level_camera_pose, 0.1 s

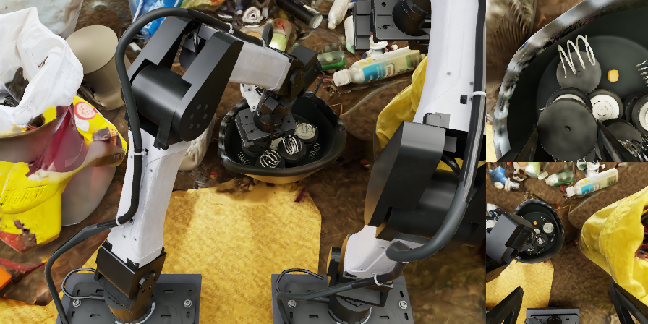R 217 393 522, 1 88 47, 100 -1 1, 92. L 37 687 605, -15 94 31, 93 3 37, 61. Camera 754, 0 79 62, 100 -1 0
R554598381501588547600499501092 L509672401485594531593503537061

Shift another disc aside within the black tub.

L509672403482592535590501543055
